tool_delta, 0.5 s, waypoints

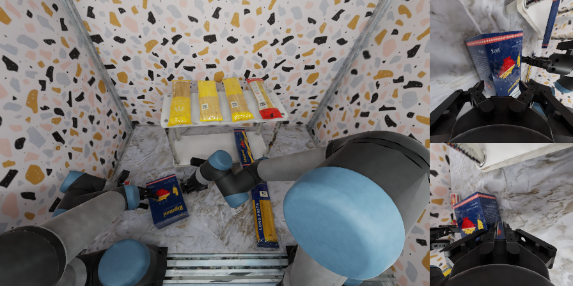R -112 738 336, -50 86 0, 86 50 13, 14. L -251 713 270, 75 66 1, 65 -75 13, 85. Camera 794, 1 77 64, 100 -2 0

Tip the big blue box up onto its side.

R485508497500500501500 L508515523501494504501
